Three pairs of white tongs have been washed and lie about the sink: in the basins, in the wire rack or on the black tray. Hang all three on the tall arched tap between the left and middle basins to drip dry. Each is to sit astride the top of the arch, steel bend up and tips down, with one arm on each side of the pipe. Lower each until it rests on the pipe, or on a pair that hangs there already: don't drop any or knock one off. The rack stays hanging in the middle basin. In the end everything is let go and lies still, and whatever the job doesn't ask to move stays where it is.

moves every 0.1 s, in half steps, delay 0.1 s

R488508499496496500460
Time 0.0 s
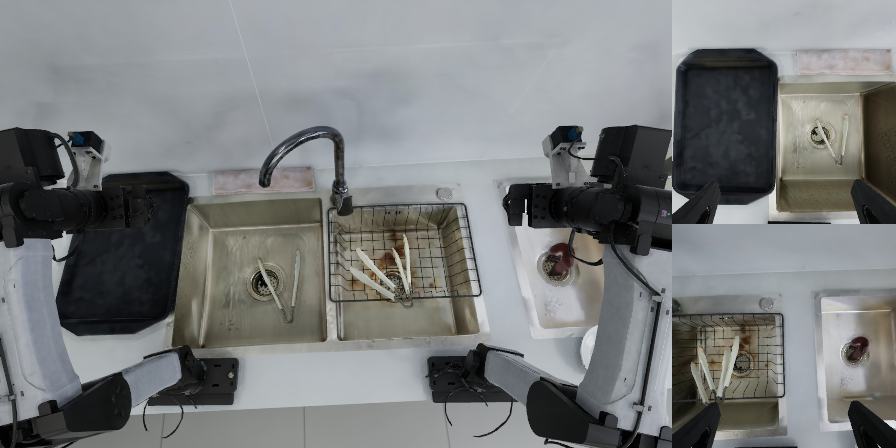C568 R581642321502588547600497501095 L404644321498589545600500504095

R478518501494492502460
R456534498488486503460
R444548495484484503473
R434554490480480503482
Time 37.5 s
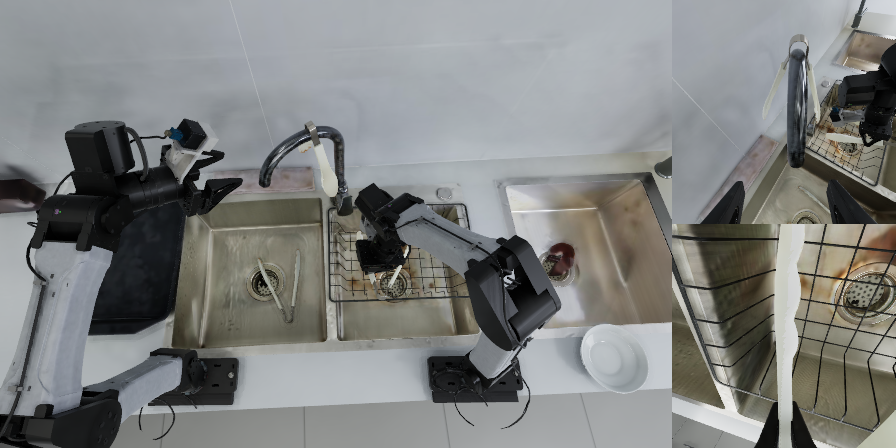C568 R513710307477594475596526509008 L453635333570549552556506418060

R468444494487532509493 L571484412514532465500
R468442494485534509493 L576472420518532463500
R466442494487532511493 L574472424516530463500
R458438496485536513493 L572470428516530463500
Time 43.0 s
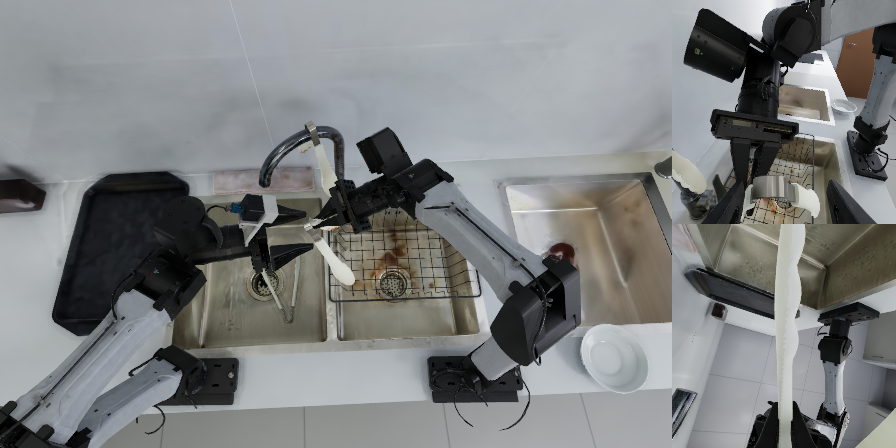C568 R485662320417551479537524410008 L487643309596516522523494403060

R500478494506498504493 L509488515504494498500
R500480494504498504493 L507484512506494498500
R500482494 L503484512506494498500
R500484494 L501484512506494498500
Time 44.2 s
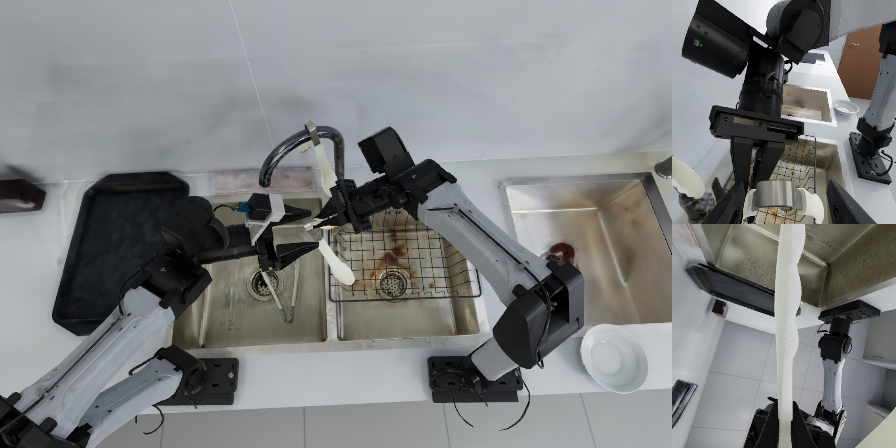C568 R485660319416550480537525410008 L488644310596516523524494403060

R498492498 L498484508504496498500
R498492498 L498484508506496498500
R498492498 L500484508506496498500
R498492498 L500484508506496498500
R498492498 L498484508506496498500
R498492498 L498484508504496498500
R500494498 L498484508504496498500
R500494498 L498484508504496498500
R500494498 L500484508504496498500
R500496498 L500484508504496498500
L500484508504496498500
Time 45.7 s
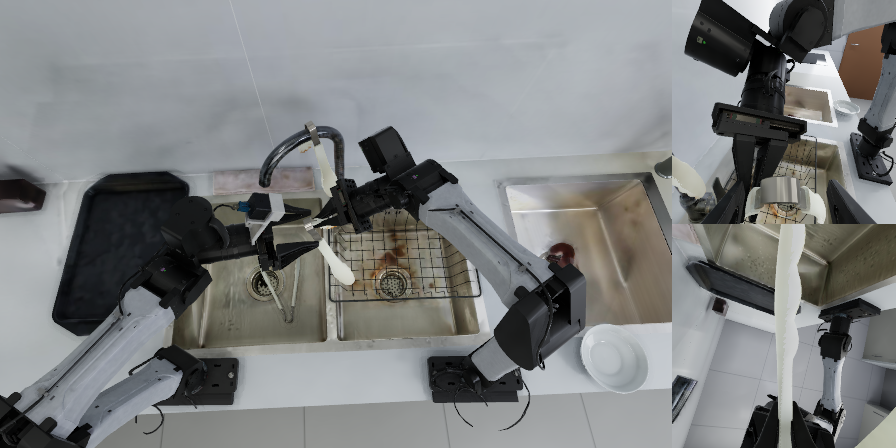C568 R485660319416550480537526411008 L488644310596516523525494403060

L500490502
hold
hold
L498498504
L498498504
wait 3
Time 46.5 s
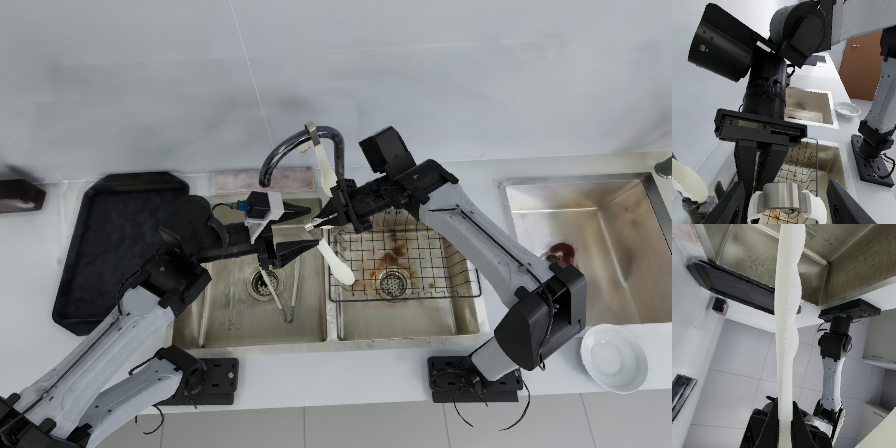C568 R485659319416550480537526411008 L488642311596515524525495403060

L498498502500500500460
L498498502500500500460
L500500500500500500479
L500500498500502500494
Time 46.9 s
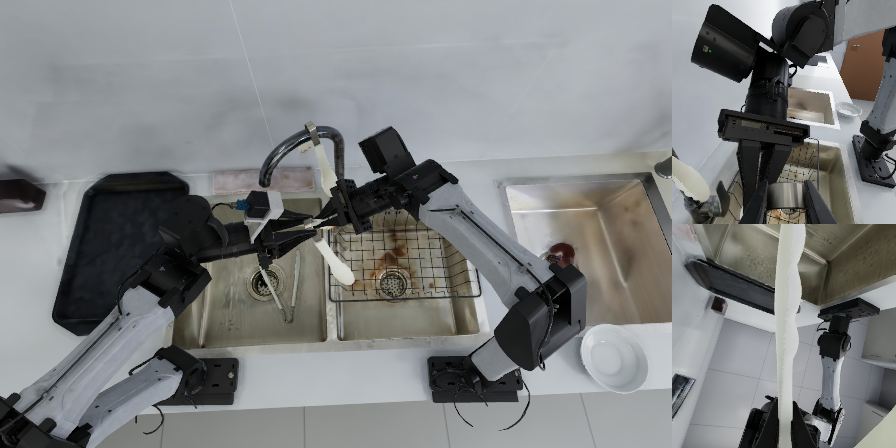C568 R485659319416550479537526411008 L488642311596515524525495403026

L500500498500502500494
L500500498500502500494
L500500498500502500504
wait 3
R500500502500500500535
R500500502500500500535
R500500502500500500524
hold
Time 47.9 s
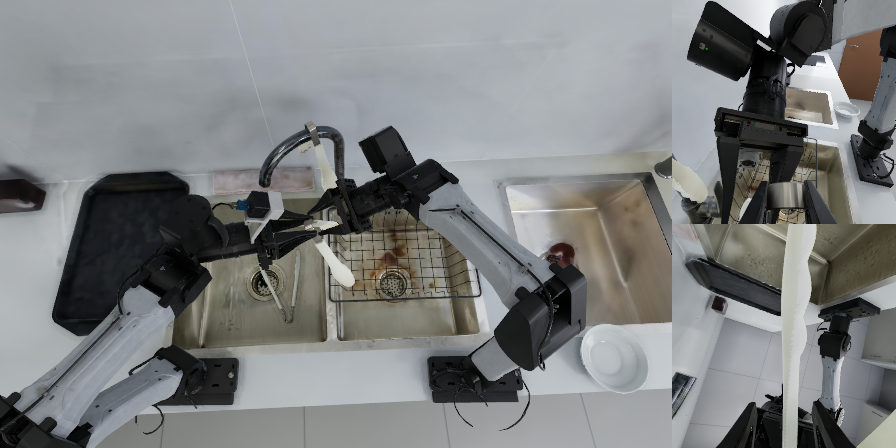C568 R485659319416549480537527411042 L489642311596515523524495403026

hold
hold
R526490503502498498500
R552474509506498498500
R568466510508496498500
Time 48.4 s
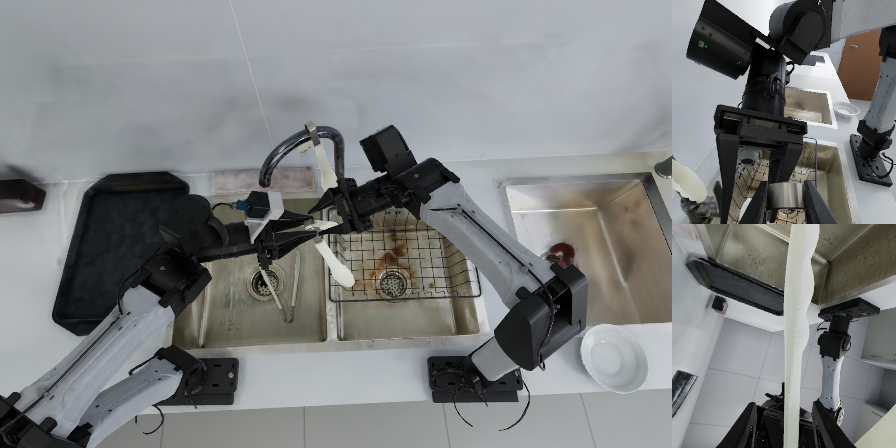C568 R486658320415550480537527411042 L488642310596515523524494403026

R557478491520488495500 L490494505500494504500
R536494468530480492500 L483492511500490508500
R520510455539474488500 L467486516499486512500
R516520459545472486500 L455474518501482516500
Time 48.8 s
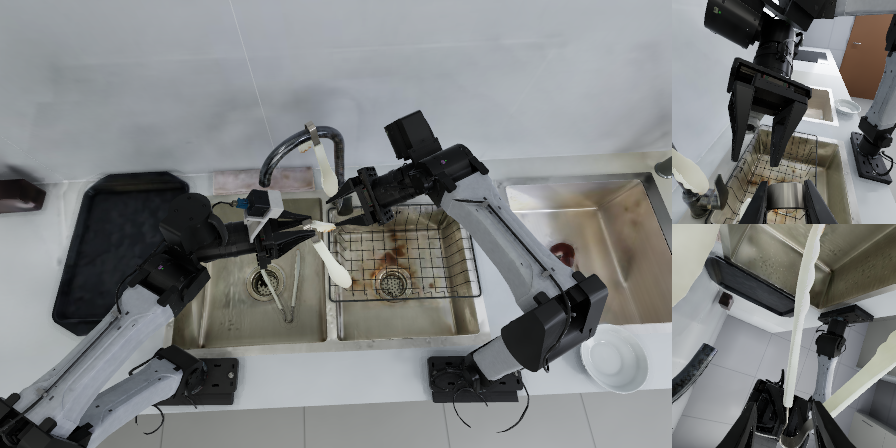C568 R494652321416551483540538416042 L487644312595518525526493404026

R516530465547472483500 L437472515499476522500
R520540469547474481500 L425474512494472528500
R520542471545474480500 L415482511490472532500
R521540473545474480500 L411490511486472535500
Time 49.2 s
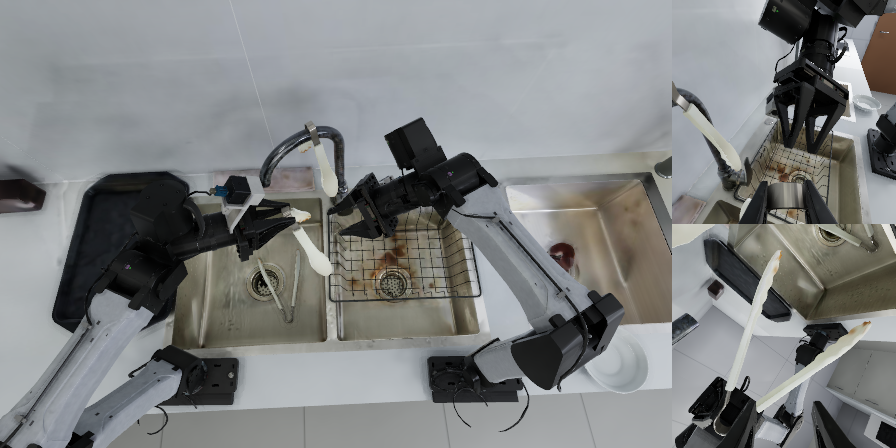C568 R495651315420558485551554434042 L477637315590526536539496408026

R517534483535480484500 L436506505486480529500
R517536485533480484518 L441504509485486527500
R517536485531480482518 L441502519483488525500
R517536483529482484510 L440492527487490521500
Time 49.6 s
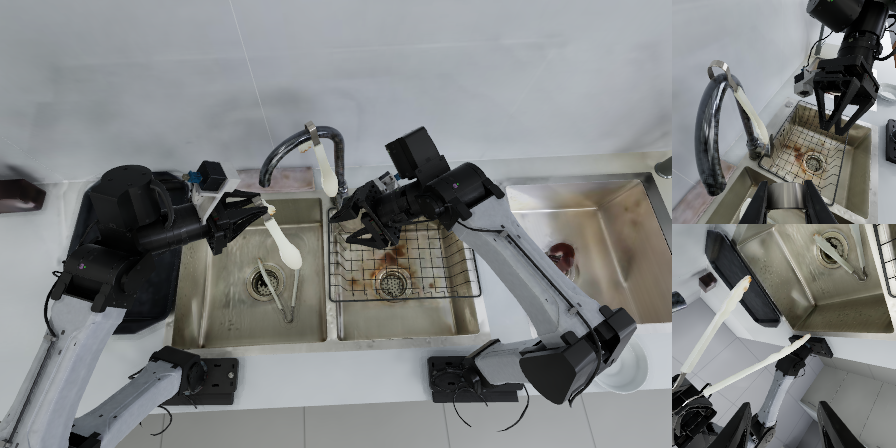C568 R497652312424563489560563451054 L466633318580538545550498413026

R517534481531480484500 L452480531491496516500
R519534483531480484500 L464478536491502510500
R519532485531480484500 L472474541492504506500
R519534485531480482500 L494468544492506502500
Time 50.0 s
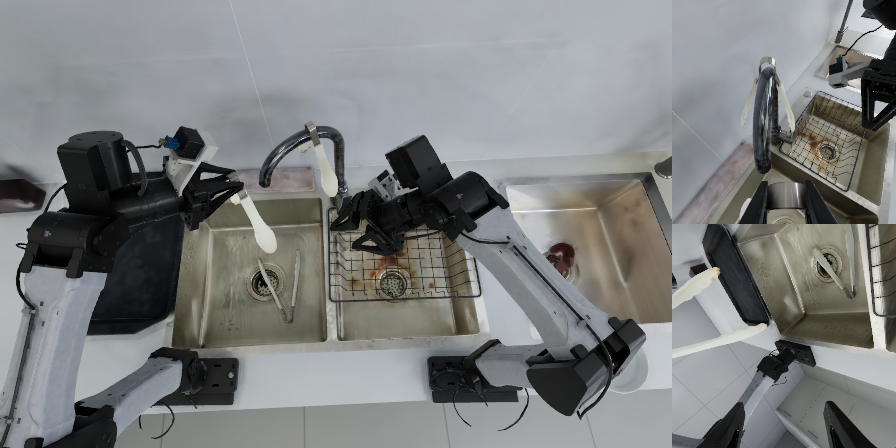C568 R499653309427568492566568467059 L457628327574546549556499417026

R521534485533478480500 L514460543494508500500
R519534485531480482500 L526458537494510498500
R521534485531478482500 L542462536494508498500
R521536485531478480500 L560468531492508498500
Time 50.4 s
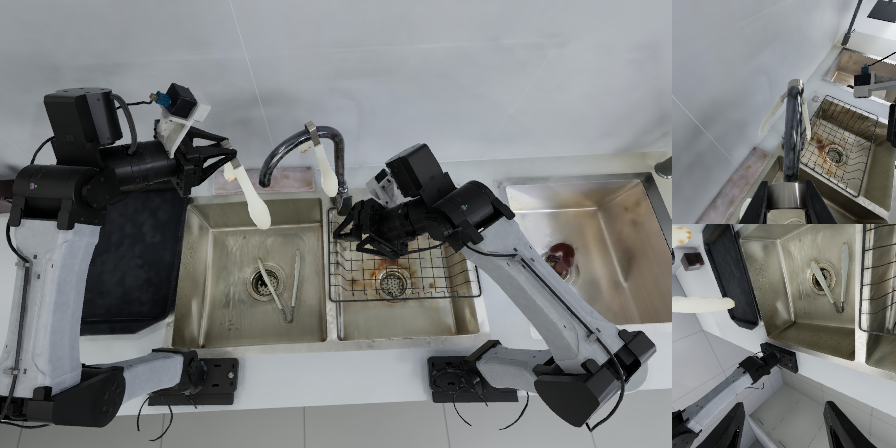C568 R500653306430572496571568485059 L456621338573547549556499417026

R517534489529478482500 L566472530492506498500
R515538487529478480500 L566482536490500497500
R513540485529478480500 L568490540490496497500
R513540485529478480500 L568496540490496499500
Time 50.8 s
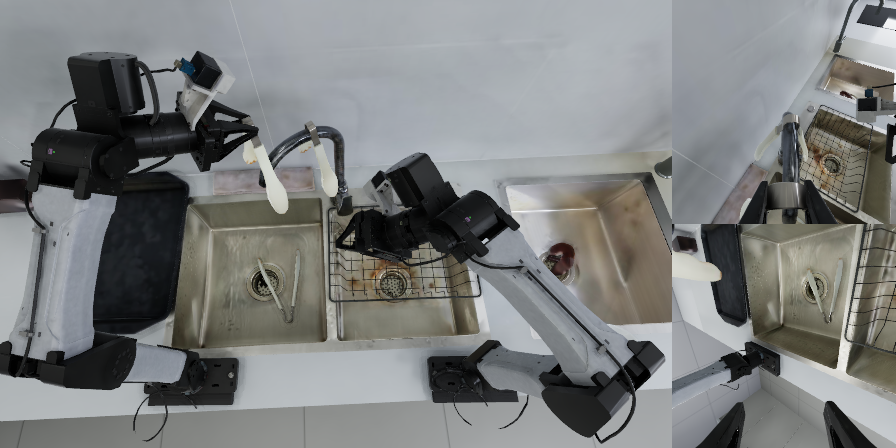C568 R502655304434575499575566503059 L467615344576546545552498415026

R509540482535476480500 L568506542492496500500
R507540482539472478500 L566516542492494498500
R501542480543470476500 L552528531494494498500
R501540486547468479500 L541528526
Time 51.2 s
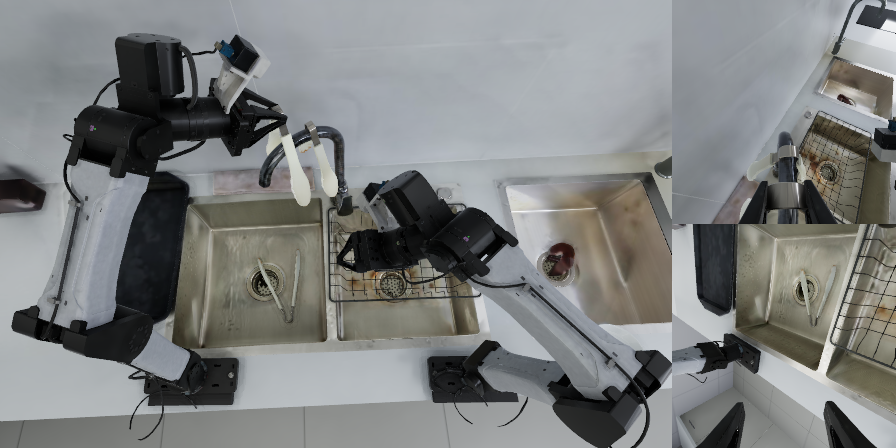C568 R502658298440580502578558523059 L477617349576548543552494415026

R501540488547470479500 L523522519
R502540492549470479500 L515520515
R500536494551470479500 L512510507
R500534494551470479500 L510500503
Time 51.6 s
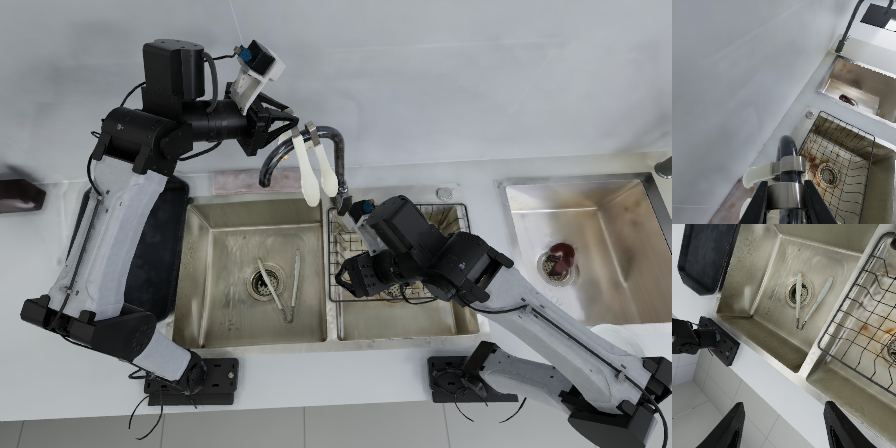C568 R502661292445583508575546547059 L480622352575549543553492416026

R500532496551470481500 L510492497
R502530496551472481500 L508488494
R502528498551472481500 L508490494
R502526498553472481500 L508490492
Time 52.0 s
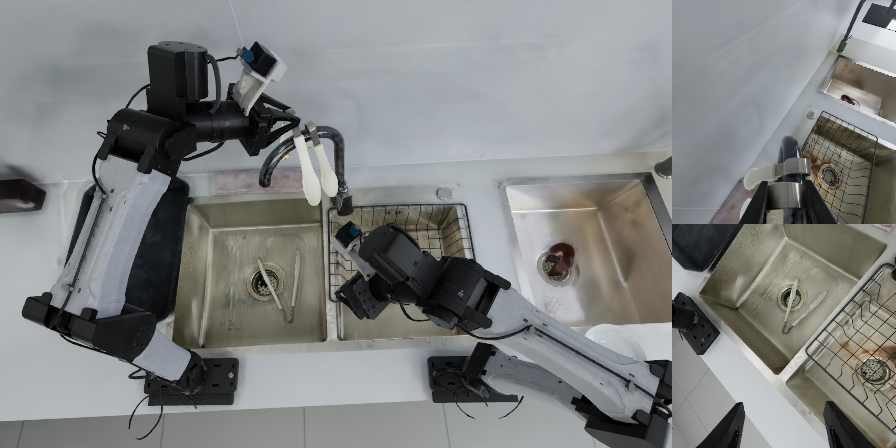C568 R501664288448584517567528568059 L480623353575549544554493416026

R502524500553472483500 L508488492
R504524500553472483500 L508488492
R502520500553474483500 L508490492
R500520500553474483500 L509488490
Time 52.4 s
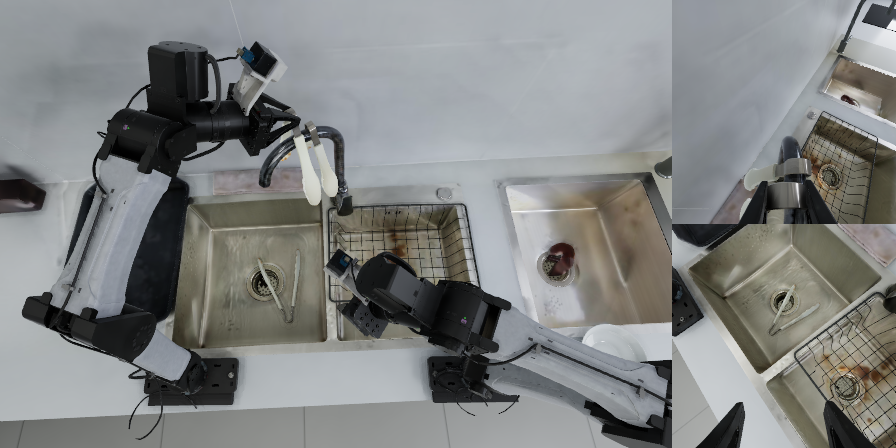C568 R502667284449582527555507583059 L480623353575549544554493416026

R498522498553472483500 L506488492
R500524498553472483500 L507488490
R498522498553472483500 L506488492
R496522496551474483500 L508488492
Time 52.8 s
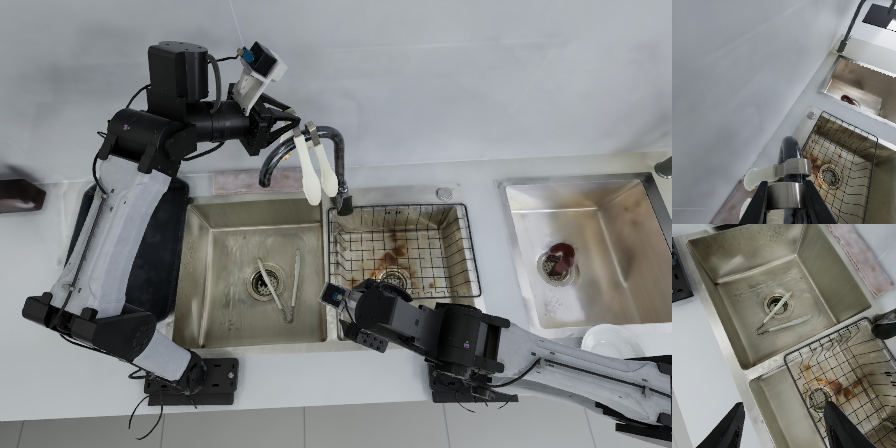C568 R502669279449578535538485591059 L480623353575549544554493416026

R494520496551474483500 L508490492
R494520494553474483500 L507488490
R496520494553474483500 L506488492
R498518492553474485500 L507488490
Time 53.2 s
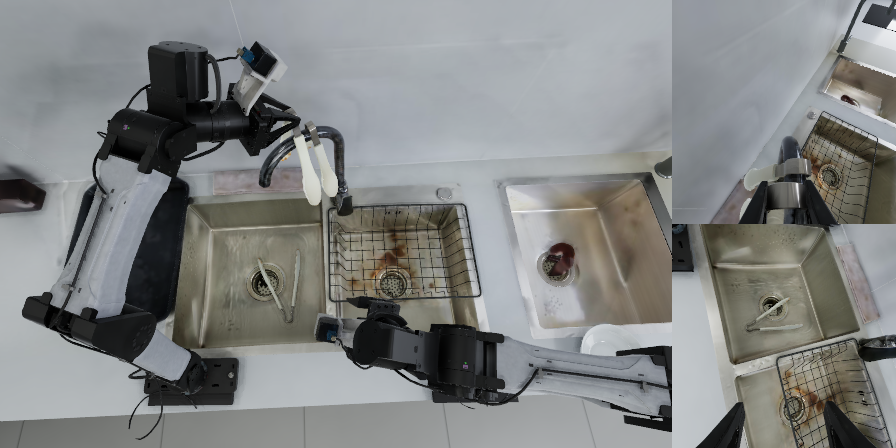C568 R501672275447574542519463591059 L480623353575549544554493416026

R498516494553476485500 L506490492
R500514492553476487500 L508488492
R500512492555476487500 L506488492
R503512490555476487500 L506490492
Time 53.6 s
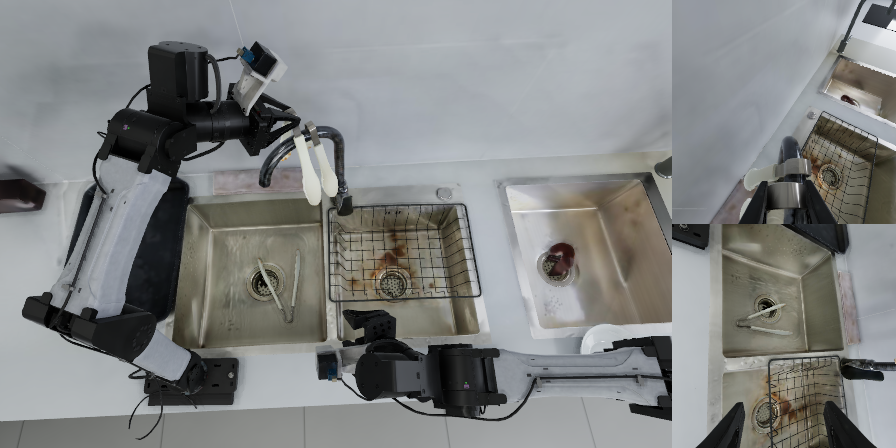C568 R501675270444568547500443582059 L480623353575549544554493416026

R503510490557478489500 L509488490
R504508492553480489500 L509488490
R504506500542488492500 L506488492
R504502504538492496500 L506488492
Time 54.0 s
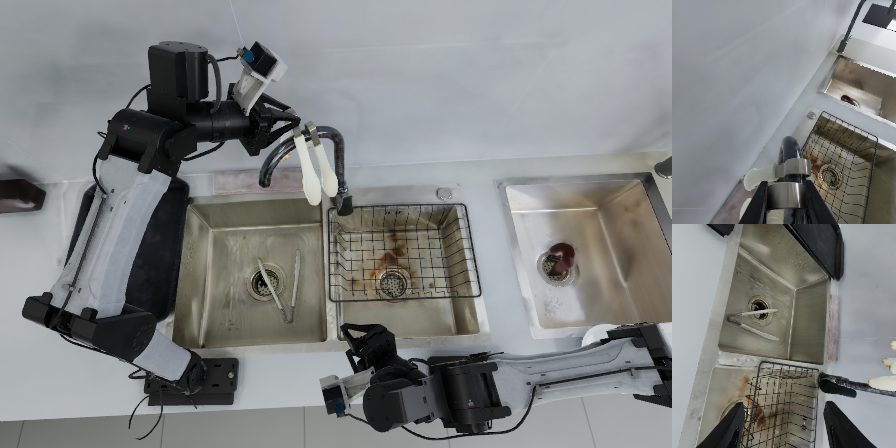C568 R502676266439561551484427567059 L480623353575549544554493416026

R506504504536494496500 L506488492
R508506498536492496500 L506490492
R508506500532494496500 L506488492
R506504504528496498500 L506490492
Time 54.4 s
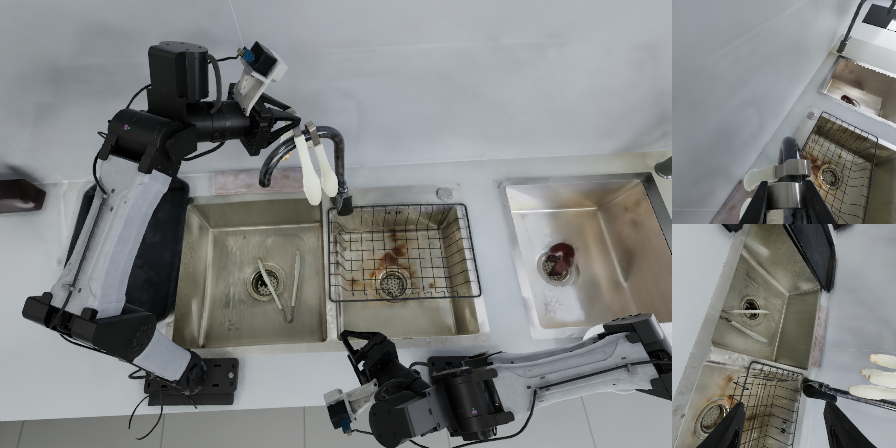C568 R502676264436555554477419554059 L481623353575549544554493416026

R506504506526498497500 L504490492
R506506506524500497500 L504490492
R506508506520500499500 L504490492
R506508508516504499500 L504490492
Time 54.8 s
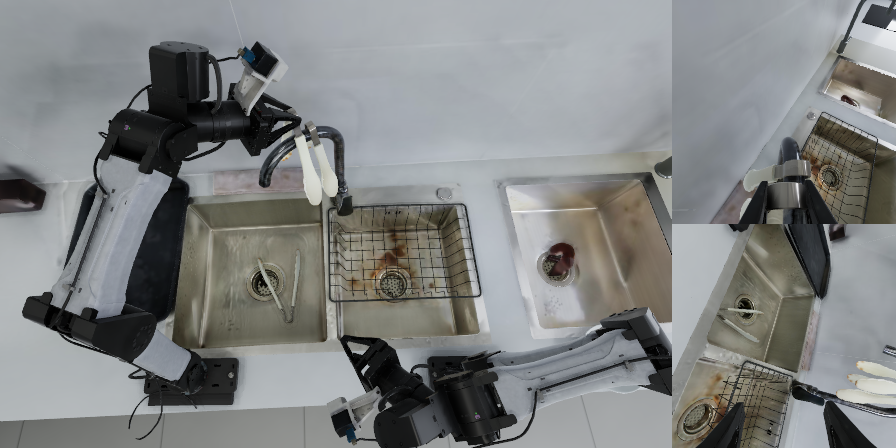C568 R502676262434551555473415546059 L481623353575549544554493416026

R505508510514504501500 L504490492
R505506510512506501500 L504490492
R505508510510506501500 L502492496
R505508510510506501500
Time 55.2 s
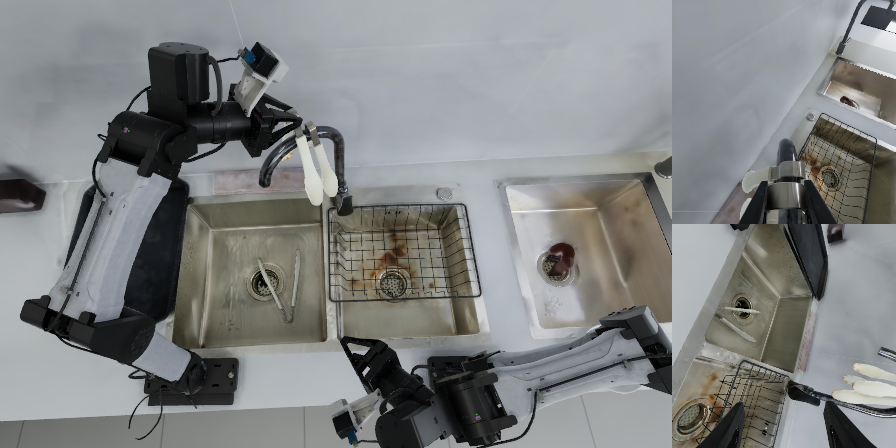C568 R502676262434549556473414543059 L481622352576548544553494416026

R505508510510506501500
R505508510510506501500
R505508510508506500500
R505510510508506500500
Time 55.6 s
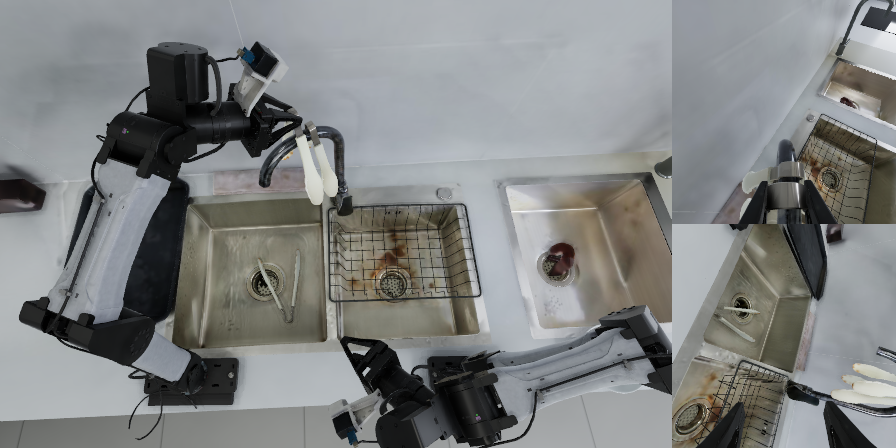C568 R502676262433549556473414543059 L481621352576548545554494416026

R505510510508506500500
R505510510508506498500
R505510510508506498500
R505510510508506498500
R505510510508506498500
R505510510508506498500
R506510508508506498500
R504508506506504500500
R500504504
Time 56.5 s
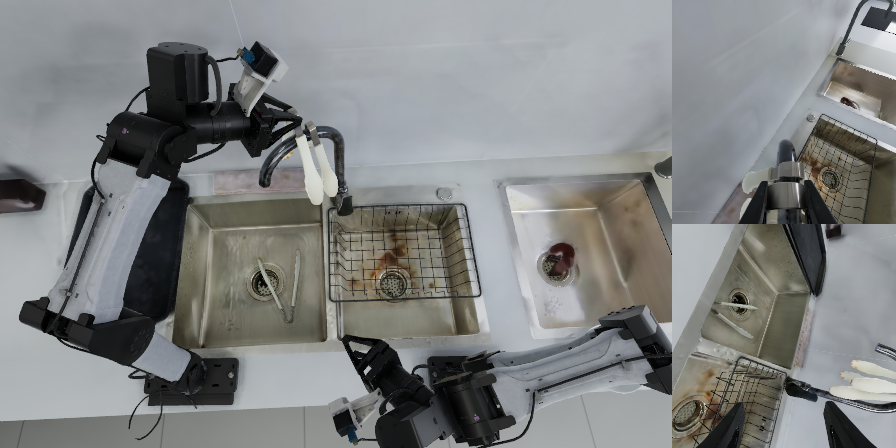C568 R503677263435548559473413541059 L481621352576548545554494416026

hold
hold
hold
hold
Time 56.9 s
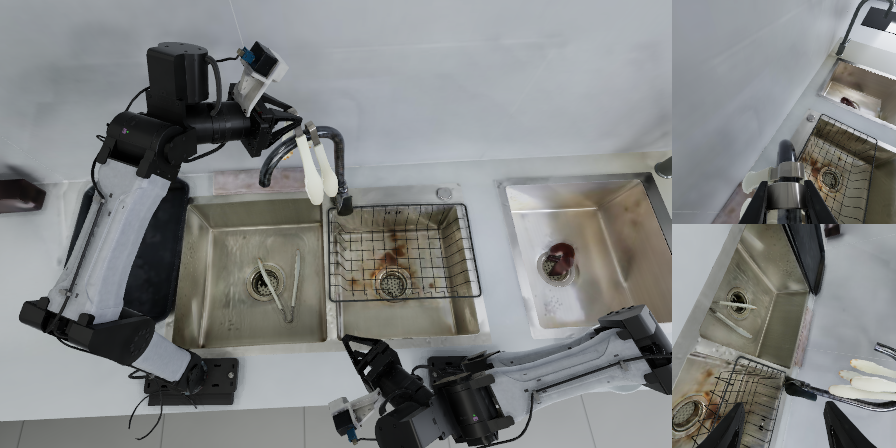C568 R503677264435547559474412540059 L481621352576548545554494416026

hold
hold
hold
hold
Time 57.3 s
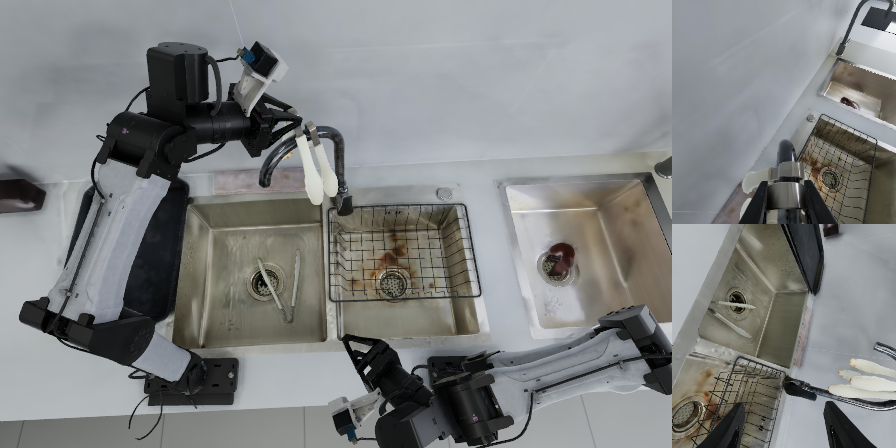C568 R503677264435547560474412540059 L481621352576548545554494416026

L502510500
L504518502
L504528500
L504524498
L502518496
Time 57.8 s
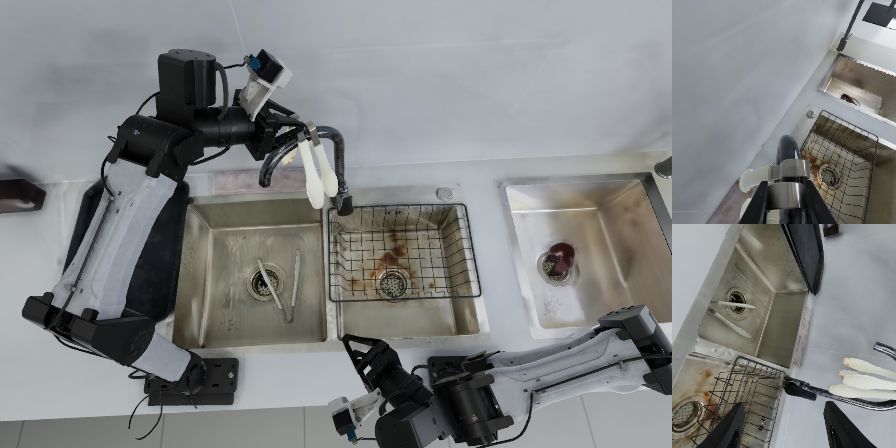C568 R503677264435547560474412540059 L482627353575549543554492416026

L500514498506500498500
L498506500506500498500
L498508500
L496512500
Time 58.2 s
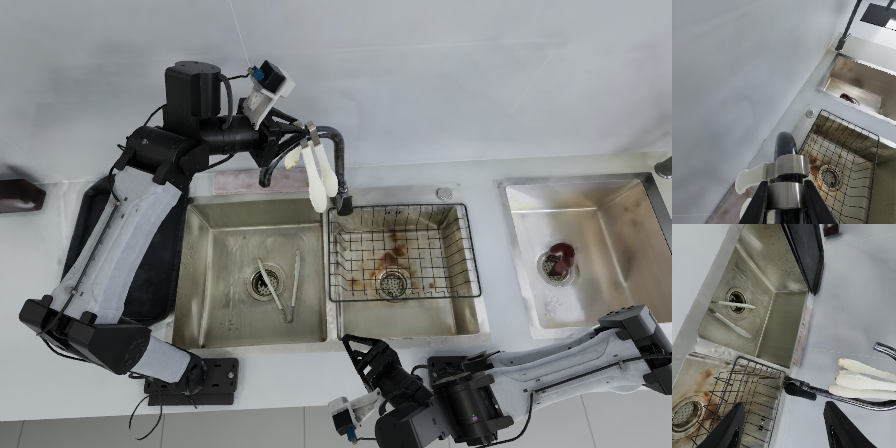C568 R503677264435547560474412540059 L483630352576548543553493415026

L496512502
L494514502
L494514502
L494516502
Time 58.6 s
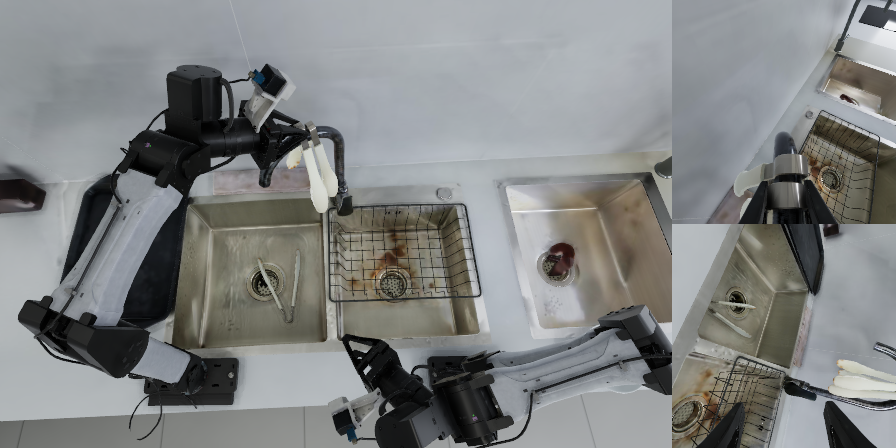C568 R503677264435547560474412540059 L483631352577547543552493415026

L492520502
L492512502
L492504502
L492504504500496504500
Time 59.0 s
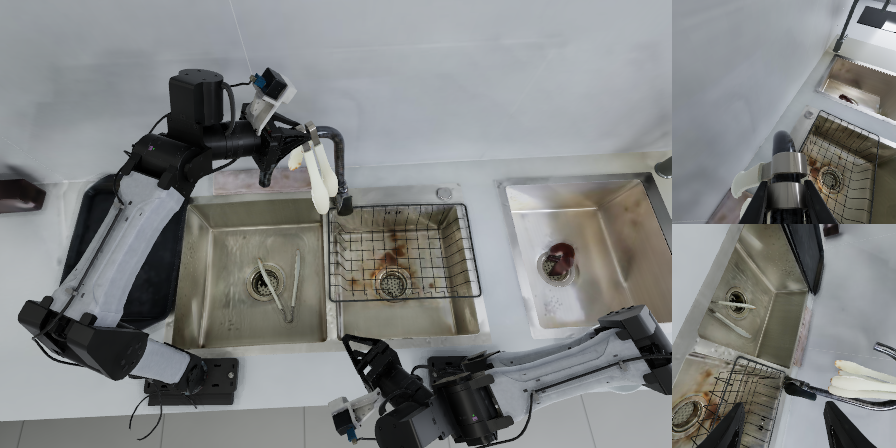C568 R503677264435547560474412540059 L484632351578546543551493415026

L492504504500496504500
L492504502500496504500
L492504504500496504500
L492504504500496504500
L492504504
L492504502
L492504504500496504500
L492504502
L492504504
L492504504
L492504502
L492504502
L492504504500496504517
L492504504500496504517
L492504502500496504511
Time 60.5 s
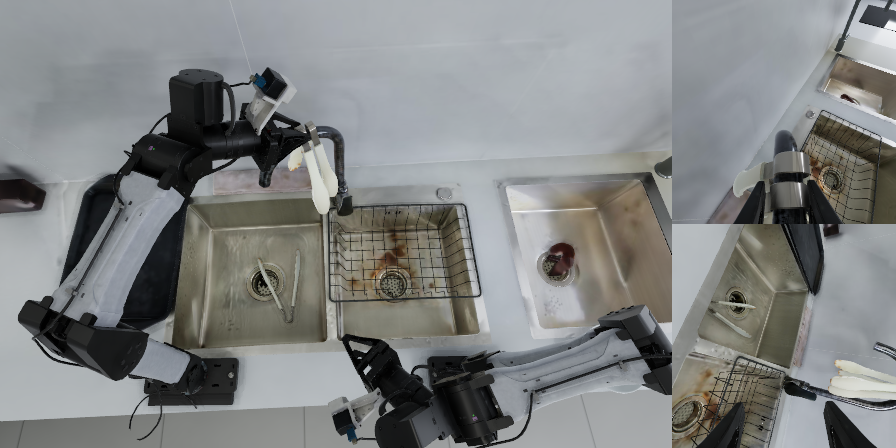C568 R503677264435547560474412540059 L483632352577547544553494415036

L494502498
L496500498
L496500496
L485494489
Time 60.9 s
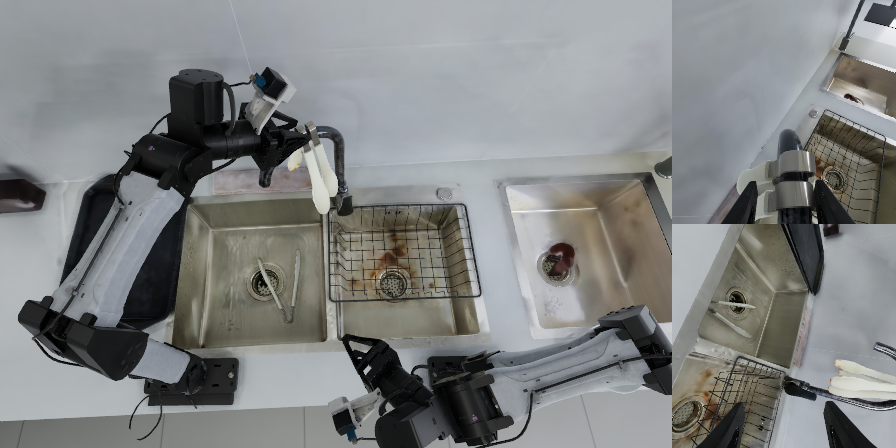C568 R503677264435547560474412540059 L483633352576547545554494416042

L473490481
L450484465
L428480452
L444488457
L447496451494506502500
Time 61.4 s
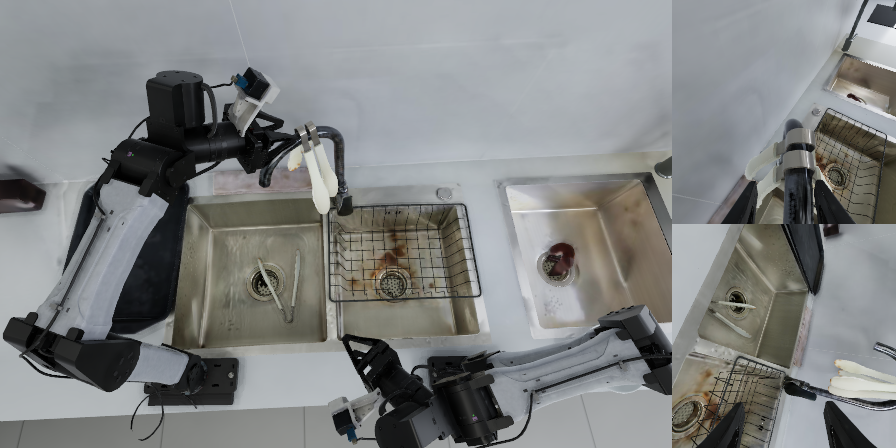C568 R503677264435547560474412540059 L475629350574546548556496417042

L445508447492508502500
L433516440490508501500
L423516436490508501500
L430514430492510502500
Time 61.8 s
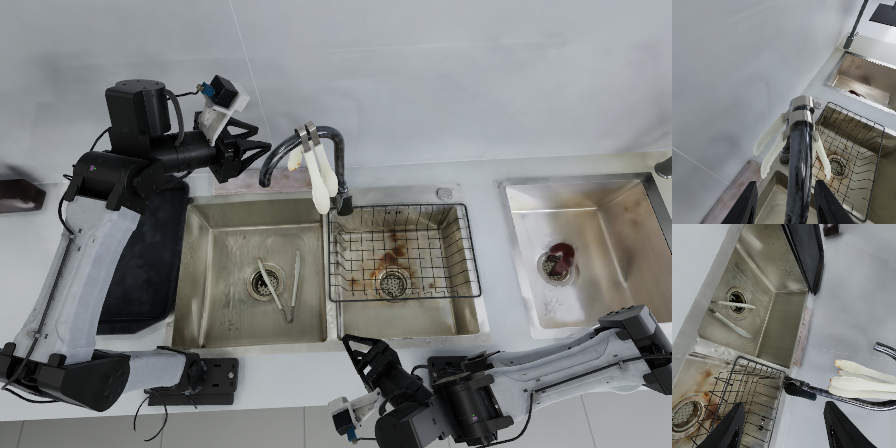C568 R503677264435547560474412540059 L465628344573547549557496418042

L436520430490510499500
L443542435480504499500
L449560439472498500500
L463562448472496498500
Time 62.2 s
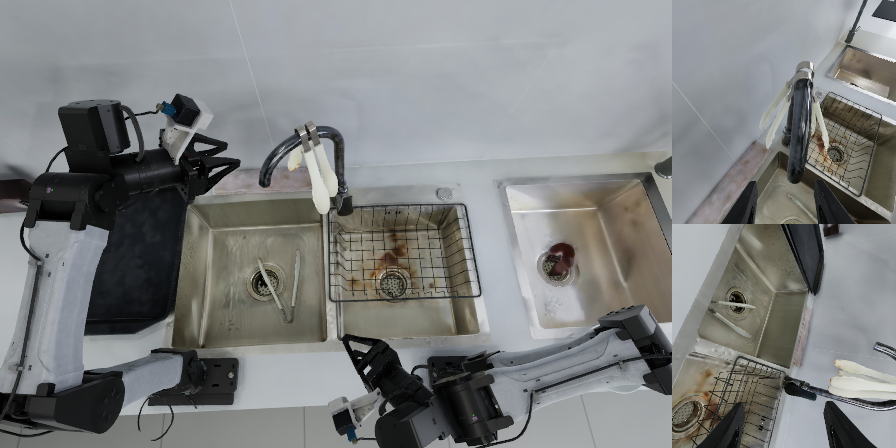C568 R503677264435547560474412540059 L453630337572549549559495419042

L476574459466490500500
L486582469460484502500
L493564480468486502500
L489572483464478504500
